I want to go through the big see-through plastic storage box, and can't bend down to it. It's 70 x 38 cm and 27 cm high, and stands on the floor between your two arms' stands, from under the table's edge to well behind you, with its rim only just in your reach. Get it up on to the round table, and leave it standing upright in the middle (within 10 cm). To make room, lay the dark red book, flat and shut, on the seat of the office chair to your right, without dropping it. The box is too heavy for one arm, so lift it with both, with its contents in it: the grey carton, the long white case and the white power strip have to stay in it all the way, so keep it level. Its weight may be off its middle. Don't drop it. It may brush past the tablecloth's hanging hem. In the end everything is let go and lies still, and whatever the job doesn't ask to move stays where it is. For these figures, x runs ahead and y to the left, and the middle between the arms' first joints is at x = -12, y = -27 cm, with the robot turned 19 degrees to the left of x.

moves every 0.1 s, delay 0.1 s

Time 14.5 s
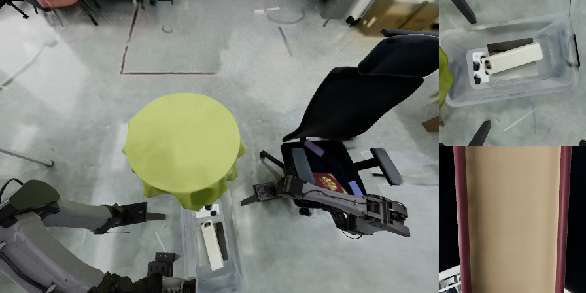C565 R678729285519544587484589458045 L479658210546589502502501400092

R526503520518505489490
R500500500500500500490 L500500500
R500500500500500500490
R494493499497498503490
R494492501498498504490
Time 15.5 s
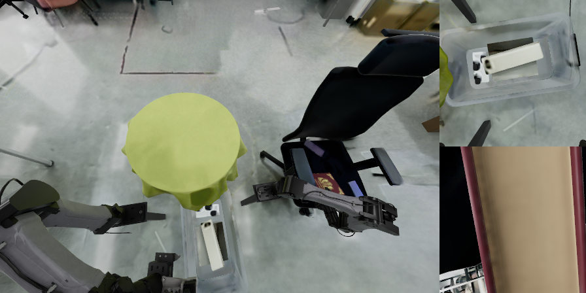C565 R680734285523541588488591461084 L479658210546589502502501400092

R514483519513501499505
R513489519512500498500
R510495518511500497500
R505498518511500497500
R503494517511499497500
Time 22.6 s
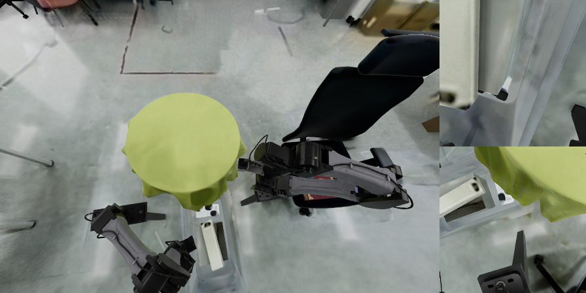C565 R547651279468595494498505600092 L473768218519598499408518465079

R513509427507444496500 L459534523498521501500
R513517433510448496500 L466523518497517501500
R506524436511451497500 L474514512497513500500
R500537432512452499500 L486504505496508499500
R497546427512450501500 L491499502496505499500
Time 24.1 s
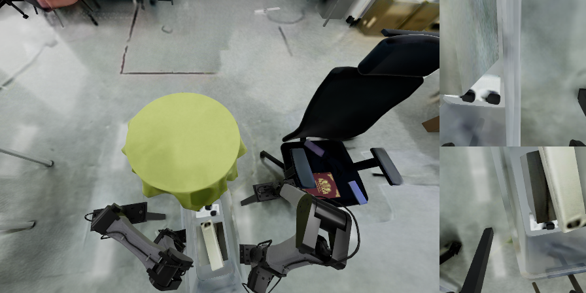C565 R552718214496600494400496501079 L461778225517598492402515485079

R487589501495490508500
R491588508495490508500
R495584518495491509500
R498581526495491509500
R500568529495492509500
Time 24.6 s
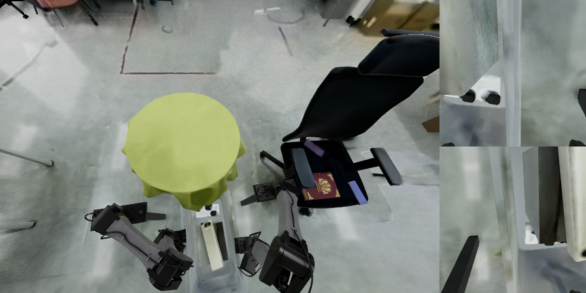C565 R554753222493600493401493489079 L461778225517598492402515485079

R501558529495493508500
R497539518494495508500
R495527511495496507500
R492515503496498506500
R492509501497499505500
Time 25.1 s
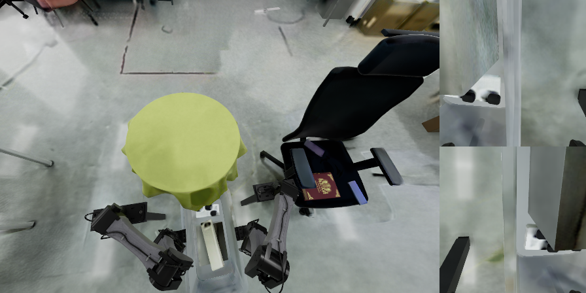C565 R557768230490599489402488483079 L461778225517598492402515485079

R493508504499500504500
R496508508
R497509511502500502500
R498509512503500501500
R499508511503500501500
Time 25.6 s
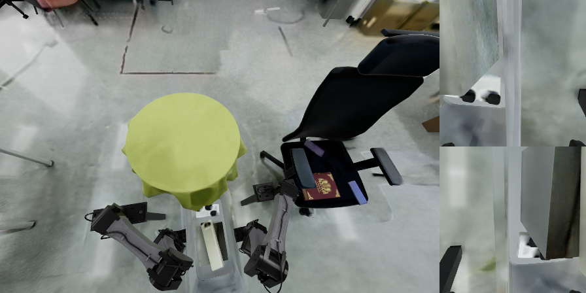C565 R556768228487598486403485483079 L461778225517598492402515485079

R499504505
R499502501
hold
hold
hold
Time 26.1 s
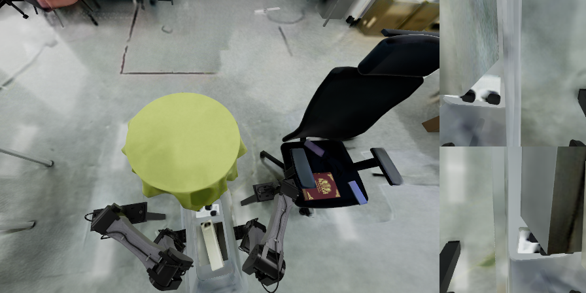C565 R555770230486598487403484483079 L461778225517598492402515485079

hold
R501507501 L501505500
R502515501501500499500 L502511499
R503533503502501497500 L505527498
R504546504502501496500 L508542497
R504558505503501496500 L509554497
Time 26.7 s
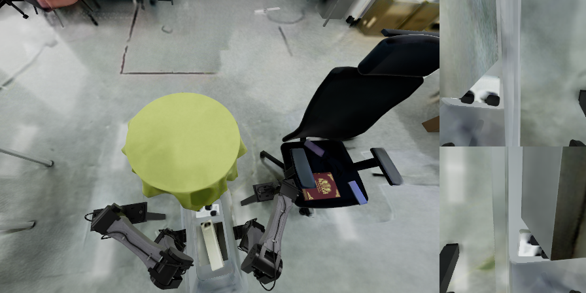C565 R555779230486598487403484483079 L463784225518598492403516484079

R504562505503501495500 L507557499
R504558505503501495500 L502552501502500503500
R505553507504501494500 L498545503503501503500
R507546509505501494500 L496539504503501504500
R509542510505500493500 L495538504503501504500
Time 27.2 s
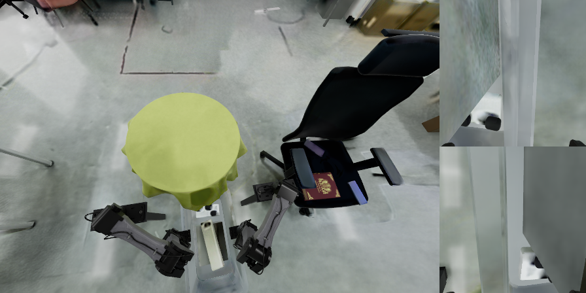C565 R552801228485598486403482484079 L466802223519598491403517484079

R510534511505500493500 L495533505503500504500
R510528512505500493500 L495526505502500503500
R510516511505500494460 L495515505502500503460
R510508509504500494460 L495509504502500503460
R510502508504500494460 L496505502502500502460
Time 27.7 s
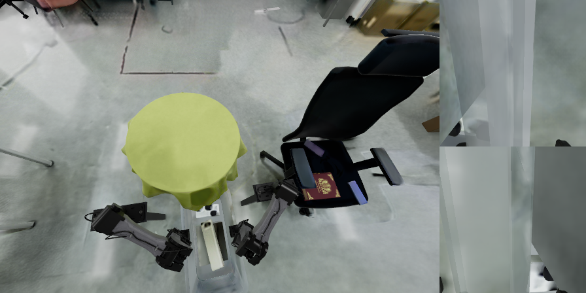C565 R553813229486598488402484484040 L465812224517598492402515484040

R509501506503500495460 L498504501501500501460
R509501505503500495469 L498504501501500501470
R504500504503500497479 L494505499500501503479
R504500505503500497479 L493504500500501503479
R504500504503500497479 L494504499500500503479
R504500504503500497490 L494504500
R504500504503500497490 L494504499
R504500504502500497490 L494504500
R504500504502500498490 L494504499
R504500504502500498490 L494504500
R504500504502500498490 L494504500
R502494500 L499498497500500502490
R499488495 L503491494499501502490
R497477491 L506481493
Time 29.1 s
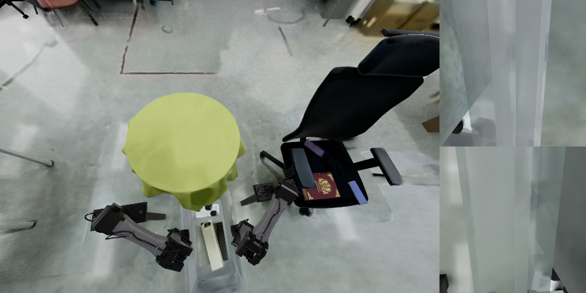C565 R554813230488599489402487484022 L467812225518598494403517484022

R497467489 L511470491
R498465490 L514466490
R497468487 L516466487
R497478483495500500490 L516475483496500500490
R496483481493500500490 L515481482495501500490
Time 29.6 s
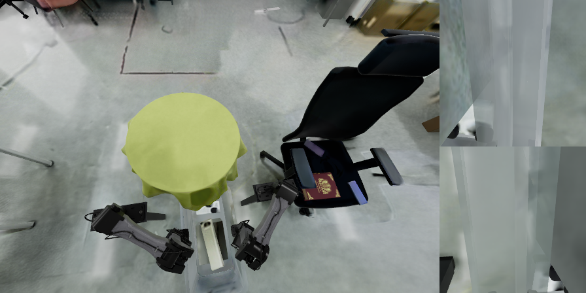C565 R553806232490599496402489484022 L466807227517599497403516485022

R496486480493500500490 L515483482495501500490
R496487479492499500490 L515484482495501500490
R496487479492499500490 L515484482495501500490
R496487479493499500490 L515484482495501500490
R496488479492499501490 L515485483495501500490
R495492478492500501490 L514488483495501500490
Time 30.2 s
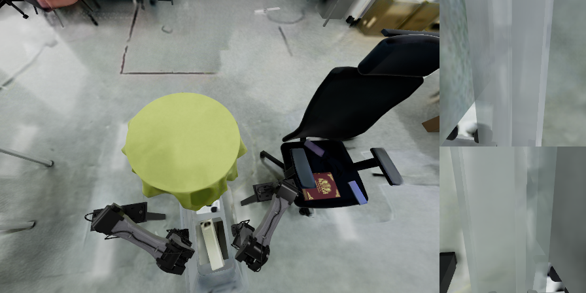C565 R554803233490599497402490484022 L467804227517599498403516484022

R495495478492500501490 L514491483495501500490
R495497478492500500490 L513494485495502499490
R495497481493501500490 L513495488496502498490
R496497484494501500490 L513497491497502497490
R496498486495501500490 L512497493499502496490
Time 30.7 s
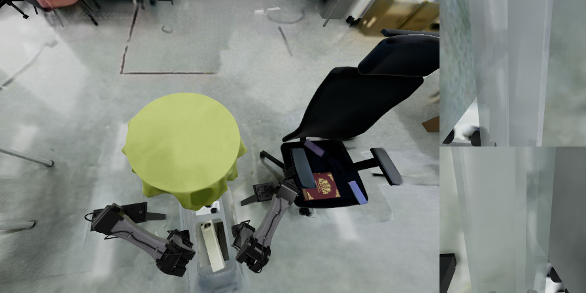C565 R554803231491599494402490483022 L467803224513599494402512483023

R496498489496501501490 L512498495499502496490
R495499491497501501490 L512498496500501496490
R495499492 L511498497500501496490
R495499492 L509498498501501496490
R496499493 L509498499501501496490
R495499493 L508498499501501497490
R495499494 L507498499501501497490
R496499495 L507499499501501497490
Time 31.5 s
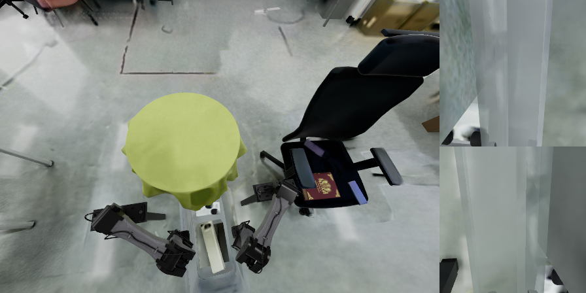C565 R554802229492599492402491484023 L467803223513599493402512483023

R497499497 L507499499501500497490
R497499497 L507499500
R497500497 L506499499
R497500497 L506499500
R497500498 L506499500
R497500498 L506499499
R497500498 L506499499
R497500498 L506499499
R497500499 L506499499
R497500499 L506499499
R497500499 L506499499
R497500499 L506499499
R497500499 L506499499
R498500499 L505499499
R498500499 L505499499
R498500499 L505499499
R497500499 L505499499
R501495497 L504495495
R506491494 L502490491499500497490
R507480487499500502490 L506479484499500497490
R507470480 L509470478499499497490
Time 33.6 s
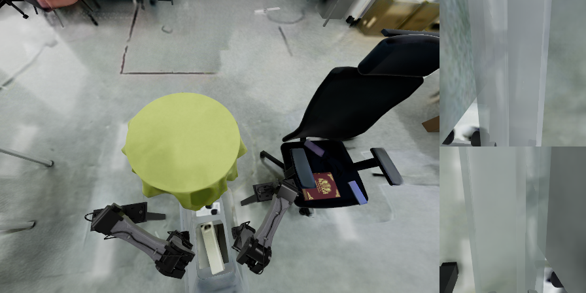C565 R554801226491599491402489485022 L467801222514599494402513486023

R510458472 L513458470498498498490
R510450466 L516449464498498498490
R511443463 L518442459498498498490
R511439461501500502490 L520438457498498498490
R510437463 L522436458498497497490
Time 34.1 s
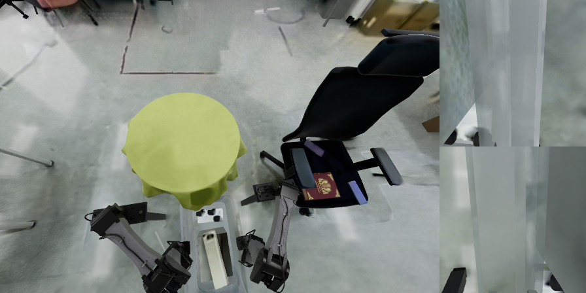C565 R559781211491599487402489486022 L472781207515599493402514487023

R509436465503500502490 L523434461499497497490
R506434472504499503490 L520431467499497497490
R504432478505499503490 L518429473500496498490
R500427489506499504490 L516423483501496498490
R498423495506498504490 L515420489502495498490
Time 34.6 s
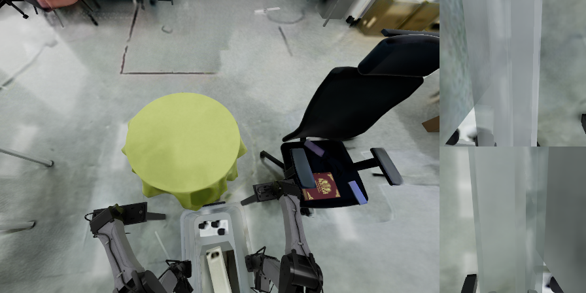C565 R564754193491598483401489487022 L477754190516598489402515489023

R495420503507498504490 L513416497502495498490
R493418507507498504490 L512415501502495498490
R492417509507498504490 L511414505502495497490
R491417511507498505490 L512414506502495497490
R490411503504498505490 L518408500500495495490
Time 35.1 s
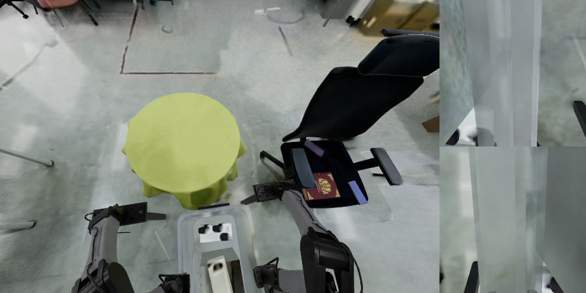C565 R565721190491598483401489487022 L478721188516598490402515489023

R488406496501498506490 L523402495499495493490
R488404497502498506490 L522401496499495494490
R488402497502499506490 L521399497500495494490
R486402501503499506490 L518399501500495494490
R485402507503499506490 L515400506501495494490
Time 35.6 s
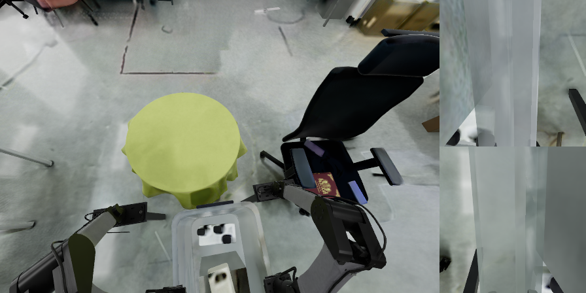C565 R565688190491598484402489487022 L478689187517598490402516489022

R482405514505499507490 L510402513503495494490
R479407522507499507490 L506404520505495495490
R476410528509499507490 L502407526507495496490
R476412534510498507490 L499409531509495496490
R475418538509498507490 L497416533508494496490
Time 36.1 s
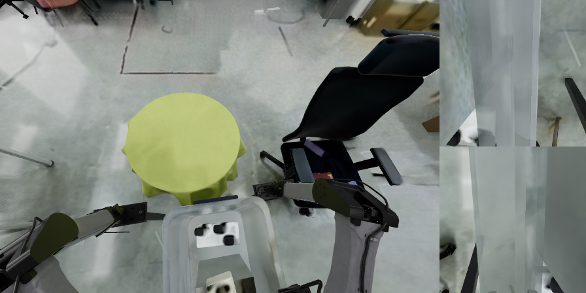C565 R563657193490599487402488487022 L475657191517598492402516490022

R475423540508498507490 L496422535507494496490
R475430542506498506490 L494430536505495495490
R475434542505498506490 L494435537503495495490
R474441543504498508490 L494443539502495495490
R475445544503499510490 L495448538502495495490
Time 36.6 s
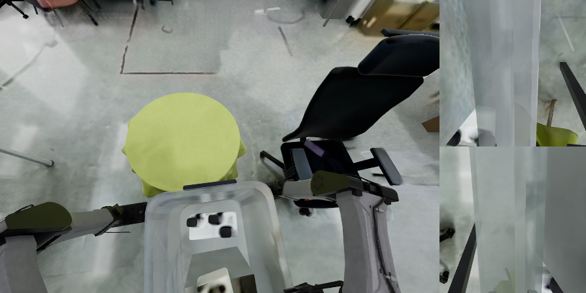C565 R556634203489599489402487487022 L469633201516599495402516490022

R478465549505498508490 L496468541503494497490
R480482552508498506490 L495484544505494498490
R481492553509498505490 L496494544505494499490
R481498551509498504490 L497501544506494499490
R482500552509498504490 L499502544505494499490
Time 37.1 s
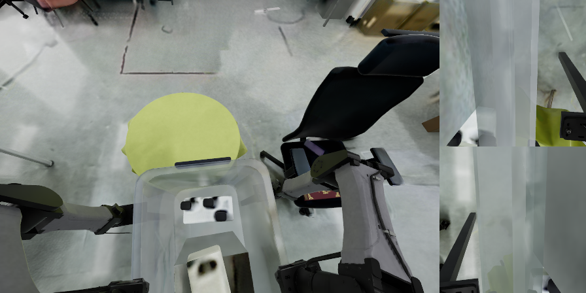C565 R550626219487598489402485486022 L463626216517598496402516491022

R483499554508498503490 L500502544504493499490
R482498562508497504490 L500501550504493498490
R481498568507496504490 L500501555503492497490
R480498573507496505490 L500500559503492496490
R479497575507496505490 L500499562503492496490
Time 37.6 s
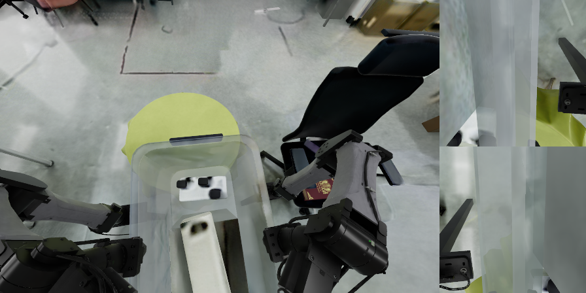C565 R545627241487599490402485484022 L458626237518598497402517489023

R478496574507496505490 L500498562503493496490
R478495572506496505490 L501498561502493496490
R478495566505496505490 L501499556501494497490
R478496560503497504490 L502499550499495498490
R475496554501497502490 L506501547496495500490
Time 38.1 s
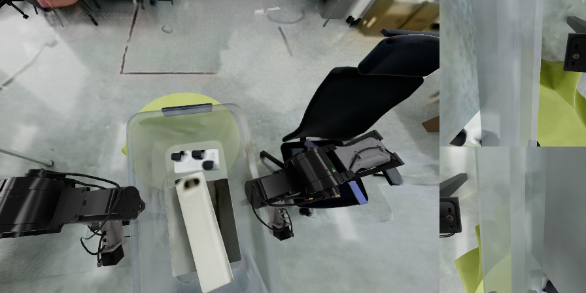C565 R539628270485599495403484479022 L452626263521598504403521486023

R472496550 L509503546493496501490
R474496543498498500490 L511503542491496500490
R477495537497499499490 L515503537490497500490
R486504521495500494490 L516512521486497503490
R494514508494500489490 L517521508483497505490
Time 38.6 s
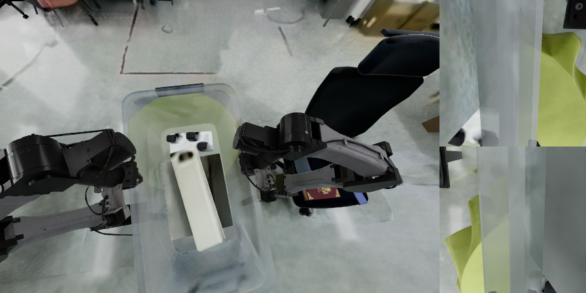C565 R533628289484599496404484477022 L447627280518598508403519484023

R500516500494501488490 L515522498483497504490
R504517497494501488490 L513522494483496504490
R505516496495501489490 L512520494484496503490
R507516496496501489490 L511521493484496503490
R507516496495501489490 L511521493484496503490
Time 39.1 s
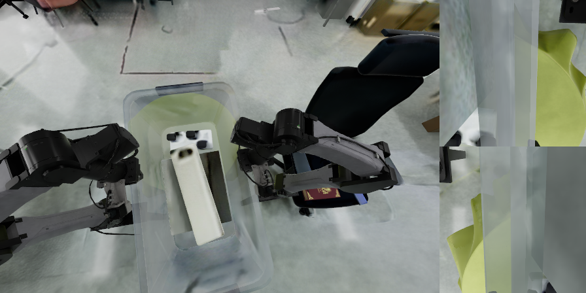C565 R533630290486599495404485476022 L447629281516598507403517485023

R507516496495501489490 L511521493484496504490
R506516496495501488490 L510521492483496504490
R506516497495501488490 L510521492483496505490
R506516497495501488490 L510521492483496505490
R506516496495501488490 L510521492483496505490
R506516496496501489490 L510521492483496505490
R506515496496501489490 L510520491484496505490
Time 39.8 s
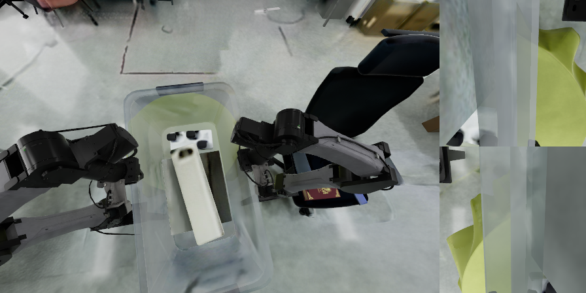C565 R533630290486599495404485477022 L447629281518598507403518485023

R506515496496501489490 L510520491484496505490
R506515497496501489490 L510520491484496505490
R506515497496501489490 L510520491484496505490
R506514496496501489490 L510520491484496505490
R506514496496501489490 L510519491484496505490
R506515496496501489490 L510520491484496505490
R506514496496501489490 L510520491484496505490
R506515496496501489490 L510520491484496505490
R500500500500500500490 L500500500500500500490
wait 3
L500502499498500502490
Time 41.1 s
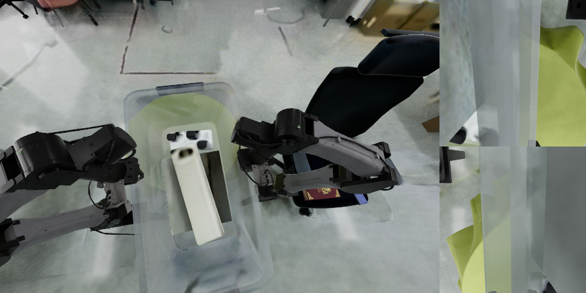C565 R534630290486599495404485477022 L447629281519598509403521486023

L500502499497500502490
R499501503500502499490 L499502502498496503490
R499501506501503498490 L498503505497493503490
R498501510502505498490 L497504510497490505490
R497502515502508497490 L496504513496488506490
R496502521504510496490 L494506518496485507490
R495502525505512495490 L493507522495483508490
R494503528507512494490 L491508524496483509490
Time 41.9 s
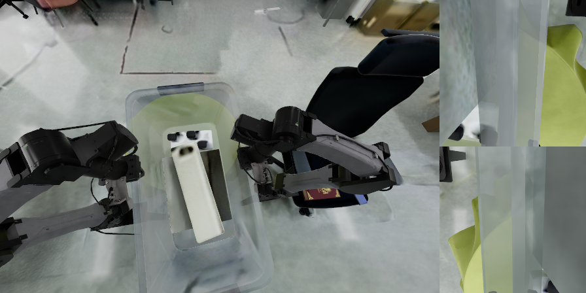C565 R533630292487599495403486479022 L447629284517598509403518483023

R493503533509513494490 L490509527496482510490
R493505536510513494490 L490510528496482509490
R493506539512514493490 L490511529497482510490
R492506539512513494490 L489512529498483510490
R492506539513513494490 L488513529498484511490
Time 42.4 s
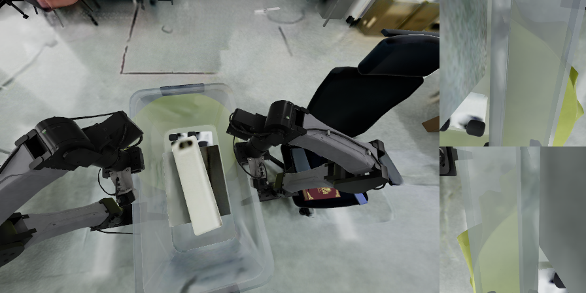C565 R533631297492600497402491484024 L445630289510599507404512474025

R491506537512512495490 L488513528499485511490
R491505536512512495490 L488513527499486512490
R492505533512510496490 L489512524500487511490
R492505530512509496490 L489512522500488510490
R492504529512509497490 L490511520500488509490
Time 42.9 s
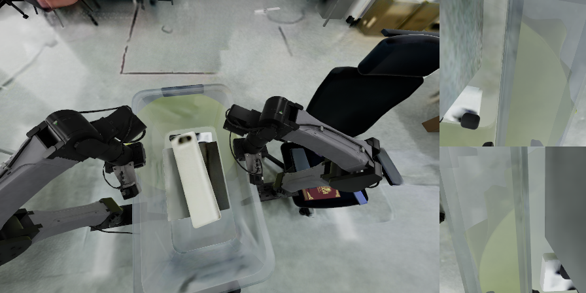C565 R533631300494600498401494487025 L445631292507600506405508470027

R492504528512509497490 L490511519500489509490
R493504528512509497490 L490511519500489509490
R493504528512509497490 L490511519500489509490
R493504527512509497490 L490509518501489508490
R493504527511508497490 L490509517501489508490
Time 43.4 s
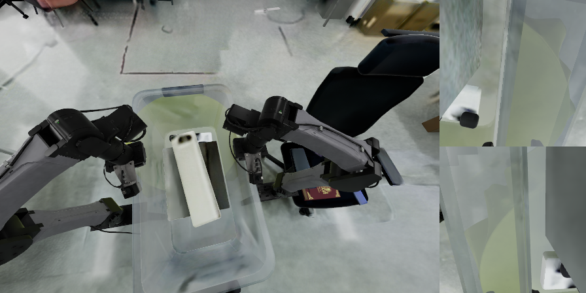C565 R533631300494600499401494488025 L444631293506600506405508469027

R493504526511508497490 L491509516501490508490
R493504526511508497490 L491510516501490508490
R493504526511508497490 L491510516501490508490
R493504526511508497490 L491510516501490508490
R493504525511508497490 L491510516501490508490
R493504526511508497490 L491510516501490508490
R493504526511508497490 L491510516501490508490
R493504525511508497490 L491510516501490508490
R493504525511508497490 L491510516501490508490
R493504525511508497490 L491510516501490508490
R500500500500500500490 L500500500500500500490
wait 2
R500501503
R500501503
R500501503 L500501501500499501540
R500501503 L500501501500499501540
R500501503 L499501499499499501540
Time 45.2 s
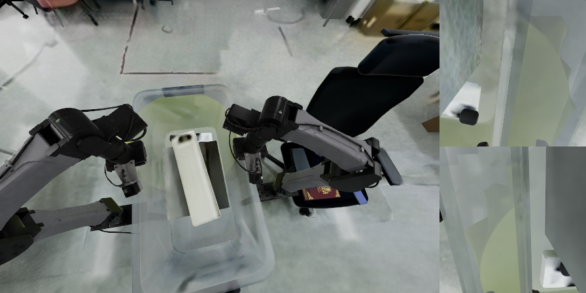C565 R533632300495600498401494488024 L445631296507599511406510468064

R499500504502501499477 L497502491495500502510
R500499505504500499478 L496502489494500502500
R501499505503500499478 L496502489494501502500
R501499505503500499490 L496502490495501502500
R501499505503500499490 L496502490495501502500
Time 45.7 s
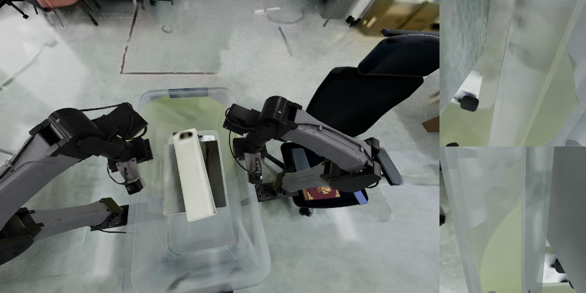C565 R532632300494600497401493489024 L445631296507599512406510468073

R500499504503500499490 L497494491497497496500
R500499504 L498485491499493491500
R500499504 L497466491502484479500
R500499504 L497449490506477469500
R500499503 L498448487504467465500
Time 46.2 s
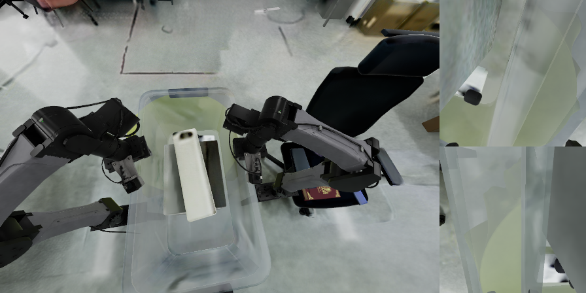C565 R532632300494600497401493489024 L444623296520596517414526456073

R500499503 L502455484500460464500
R500499503 L507471484491450466500
R500499503 L510480489485440466500
R500499503 L511487492478434467500
R500499503 L510492497474430467500
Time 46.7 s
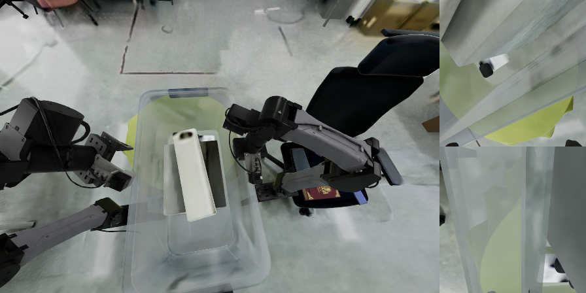C565 R532632300494600497401494489024 L442612288539587529461544419073

R500499503 L508495502471427468500
R500500503 L507497503470427469500
R501500503 L507498502470427469500
R501500503 L506498501470427469500
R501500503 L506499501470426470500
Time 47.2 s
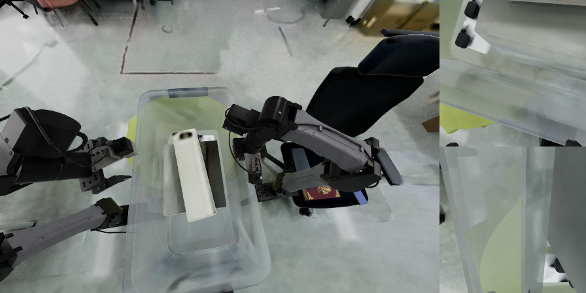C565 R532632300494600498401494489024 L444611283542585531556503417073

R501500503 L505501501470425471500
R501500503 L505504502471427474500
R501500503 L503505502472429476500
R501500502 L502504504478442481500
R501500502 L501503506484455485500
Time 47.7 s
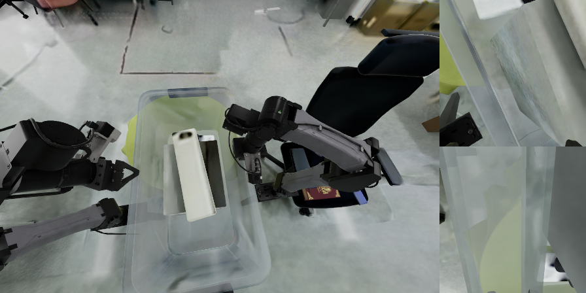C565 R532632300494600498401494489024 L446611279539587532592463489073

R501500502 L502502508492471491500
R501500502 L503502508498483494500
L503501508501491497500
L503501508503495498500
L503501508503497499500
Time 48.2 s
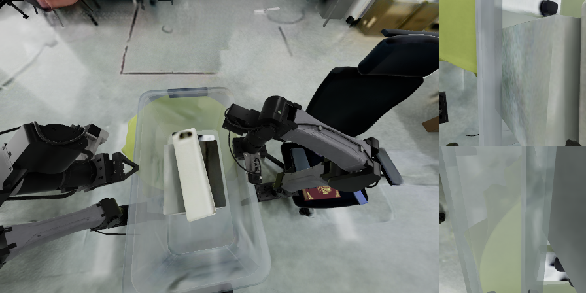C565 R532632300494600498401494489024 L446611279537587532589457515073

L503501508504498499500
L504500508504499499500
L505498507504500498500
L506495506504501497500
L505496504503501497500
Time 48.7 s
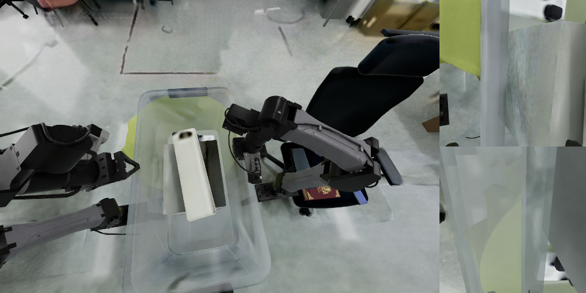C565 R532632300494600498401494489024 L446613281535587534589458516073

L503497502
L502499501
hold
hold
hold
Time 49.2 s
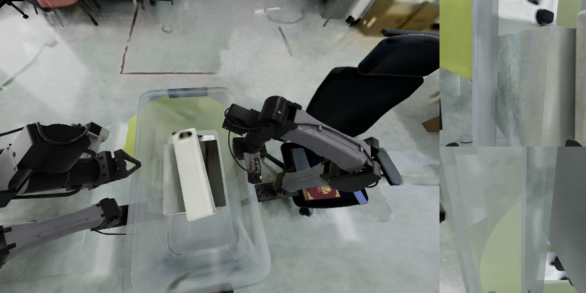C565 R532632301494600499401494489024 L447612281537586536588455515073

hold
L499507501499501505500
L498514502499501508500
L497531505499502517500
L495545508499503523500
L497550509500502524500
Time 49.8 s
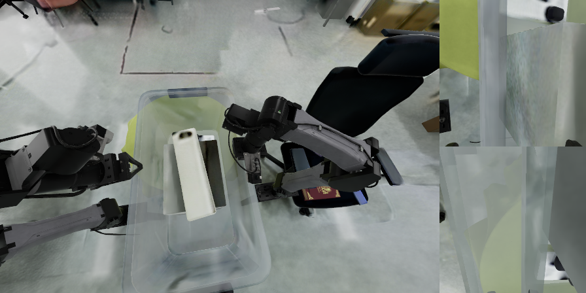C565 R532632301494600499401494489024 L446619281528590534593466513073

L499550510500500521500
L501538508501499515500
L501528507502498510500
L501514506502497505460
L500507505502497503460
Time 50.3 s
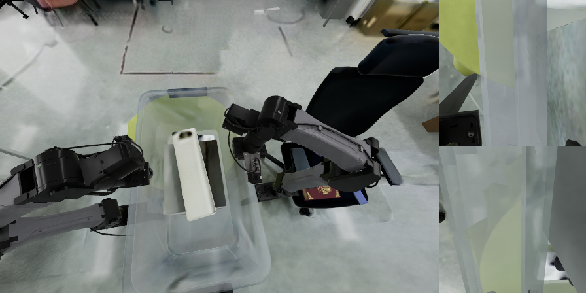C565 R532632301494600499401494489024 L447636283510594532599487509055

L498502503501496502460
L497502502500497502466
L496502501500497503475
L497502501500499503479
L497502501500500503480
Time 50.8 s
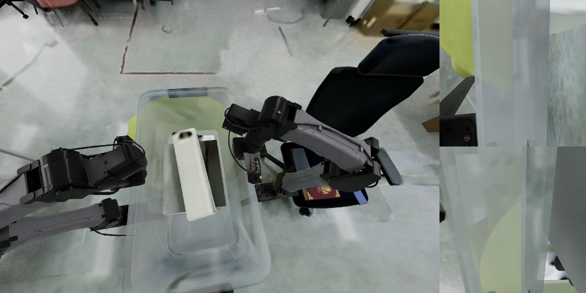C565 R532632301494600499401494489024 L447636283510594533598485512021

L497502501500500503480
L497501501
L497501500
L496500500
L496500500
R501500500500500500540 L496500502
R501500500500500500540 L496500504
R499492496498505506540 L495500504
R498487484491508512513 L496500503
R497470480490517525508 L496500503
R498454480491525536500 L496500503
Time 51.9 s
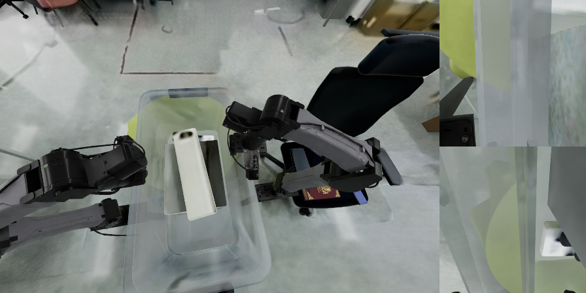C565 R532628307491599513400491498073 L448635284511594533598484512021

R497450477489534541500 L496500503
R494454475484538542500 L496500503
R489470475475549538500 L496500502
R486481476468557536500 L496500502
R485490476461562532500 L496500502
